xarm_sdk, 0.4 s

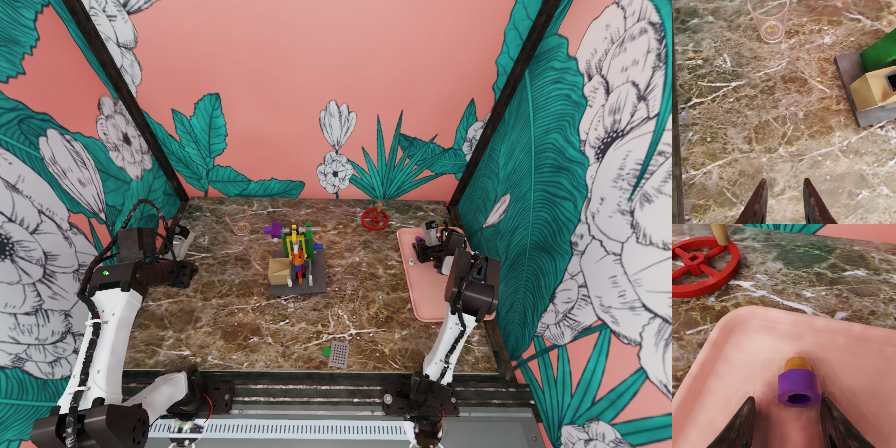R 508 -391 17, 78 25 -57, 28 -96 -4, 45. L 269 324 222, 57 -10 -82, -18 -98 0, 27. Camera -122 -60 910, 63 -1 -78, 1 -100 2
right.set_servo_cartesian([508.1, -390.6, 16.8, -176.1, -55.3, 13.3])
right.set_gripper_position(419)
left.set_servo_cartesian([268.6, 323.8, 222.0, -179.8, -35.0, -10.3])
left.set_gripper_position(252)

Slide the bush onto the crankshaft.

right.set_servo_cartesian([516.5, -394.9, 21.8, -179.5, -56.0, 14.9])
right.set_gripper_position(420)
left.set_servo_cartesian([268.5, 323.7, 221.9, -179.8, -35.0, -10.3])
left.set_gripper_position(254)
